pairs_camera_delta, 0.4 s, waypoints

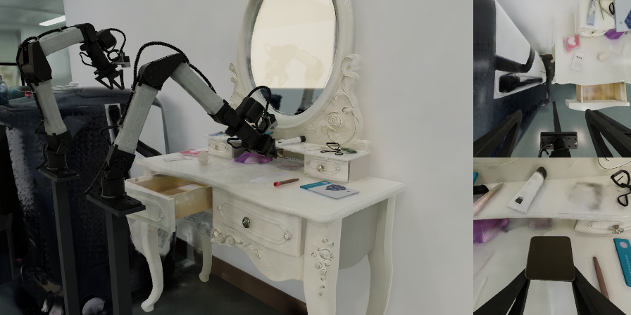R 112 -15 1321, 58 46 67, 67 19 -72, 57. L -500 -294 1558, 37 78 51, 70 13 -71, 91. Camera 346, 0 -98 -21

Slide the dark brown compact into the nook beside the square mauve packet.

R: position x=-69 y=+38 z=+107 rotation rx=+2.1 ry=-0.1 rz=-5.3 grip=-10 | L: position x=+0 y=+0 z=+0 grip=+1
